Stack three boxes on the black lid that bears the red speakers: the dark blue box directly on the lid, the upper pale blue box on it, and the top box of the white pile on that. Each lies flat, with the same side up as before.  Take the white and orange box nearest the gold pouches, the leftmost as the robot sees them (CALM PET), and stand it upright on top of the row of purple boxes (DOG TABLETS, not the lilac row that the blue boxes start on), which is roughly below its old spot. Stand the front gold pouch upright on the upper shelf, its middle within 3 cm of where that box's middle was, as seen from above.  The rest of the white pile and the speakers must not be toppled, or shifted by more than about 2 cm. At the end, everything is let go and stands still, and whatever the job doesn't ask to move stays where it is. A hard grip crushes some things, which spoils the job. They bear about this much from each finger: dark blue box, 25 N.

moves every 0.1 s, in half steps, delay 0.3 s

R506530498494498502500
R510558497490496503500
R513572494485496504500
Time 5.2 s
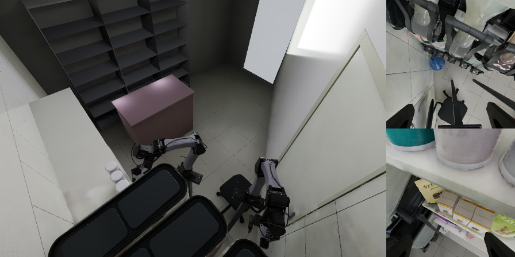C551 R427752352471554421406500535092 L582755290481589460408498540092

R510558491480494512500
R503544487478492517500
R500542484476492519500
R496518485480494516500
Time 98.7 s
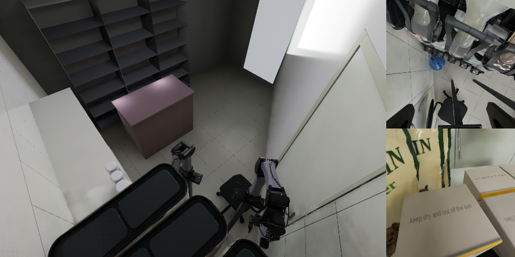C551 R418793324420536452448499585061 L582755290481589460408498540092

R543512542504500499500
R540514541
R553514543504494499500
R561518548504488499500
R561524548506486498500
R559532550508480498500
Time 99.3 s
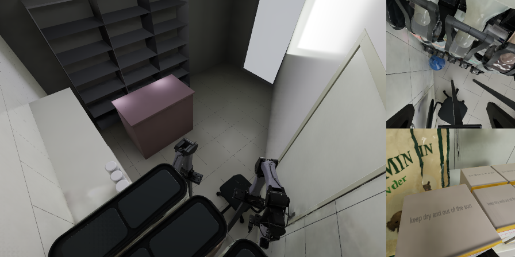C551 R422791328420534450447500585061 L582755290481589460408498540092

R558546551510476497500
R552558552513476496500
R540576547515474494500
R530590540516472491500
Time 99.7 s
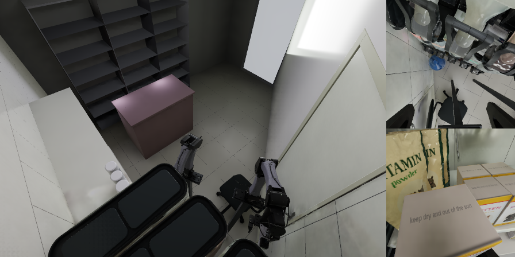C551 R431789335423530444442502582061 L582755290481589460408498540092

R524610533521470486500
R520608521520470484500
R517598508517468485500
R516570500512474490500
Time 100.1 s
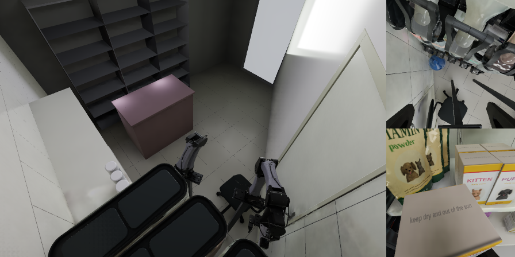C551 R435798345429536440436501577061 L582755290481589460408498540092

R517570502511474493500
R511570501509474493500
R507578509512476492500
R499578502511474495500
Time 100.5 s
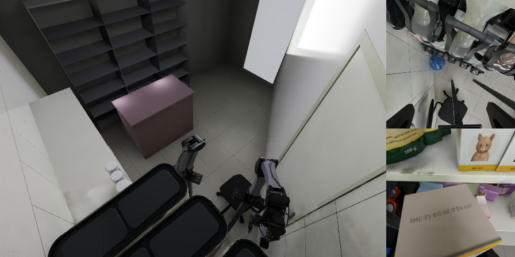C551 R436813348439548438429501571061 L582755290481589460408498540092

R487566489504472501500
R477570484501472504500
R466562474496474509500
R472530473494476514500
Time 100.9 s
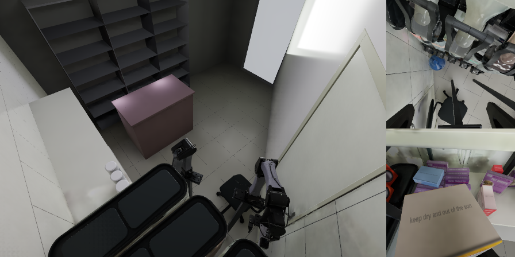C551 R435824350446556437425502566061 L582755290481589460408498540092

R471524464490478515500
R473522462488478516500
R475540463490480509500
R492530477493484506500
